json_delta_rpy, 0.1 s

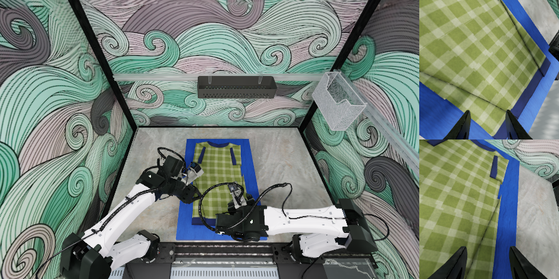R 165 -69 190, 81 -6 -58, 21 -90 38, 49. L 186 114 182, 14 -61 -78, -66 -64 39, 41. Camera -135 57 899, 65 0 -76, 0 -100 0

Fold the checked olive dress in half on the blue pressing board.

{"right": {"position": {"x": 13.1, "y": -1.8, "z": -0.8}, "rotation": {"roll": -0.5, "pitch": 0.8, "yaw": 1.9}, "grip": 0.52}, "left": {"position": {"x": 13.2, "y": -0.1, "z": 0.0}, "rotation": {"roll": 0.1, "pitch": -1.1, "yaw": -1.0}, "grip": 0.49}}
